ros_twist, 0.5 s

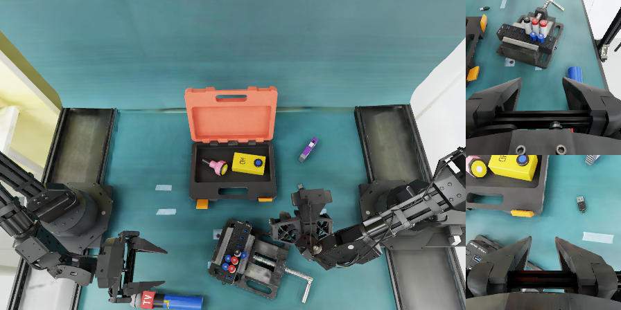R -13 -146 90, 61 16 -78, 11 -99 -12, 33. L -149 177 128, 1 -85 -53, -100 0 -2, 60. Camera -202 -7 873, 42 1 -91, 0 -100 -2

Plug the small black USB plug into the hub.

right_twist: {linear: {x: 0.059, y: -0.074, z: -0.047}, angular: {x: -0.10, y: -0.16, z: 0.26}}
right_gripper: {position: 0.034}
left_twist: {linear: {x: 0.000, y: 0.000, z: 0.000}, angular: {x: 0.00, y: 0.00, z: 0.00}}
left_gripper: {position: 0.062}
